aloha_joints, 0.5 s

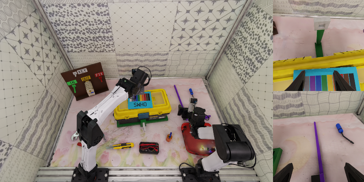R joints 1 91 23 46 0 4, 393 -299 85, 93 0 -38, -2 -100 -7, 93. L joints -38 114 116 -57 -22 -32, 434 44 234, 63 -4 -77, 0 -100 5, 51. Camera -107 29 895, 62 2 -78, 0 -100 -2
[-0.671, 1.994, 2.016, -0.988, -0.388, -0.559, 0.55, 0.010, 1.581, 0.395, 0.810, -0.002, 0.071, 1.00]

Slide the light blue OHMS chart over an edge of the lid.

[-0.702, 2.161, 2.302, -1.238, -0.410, -0.637, 0.55, 0.010, 1.581, 0.395, 0.810, -0.002, 0.071, 1.00]
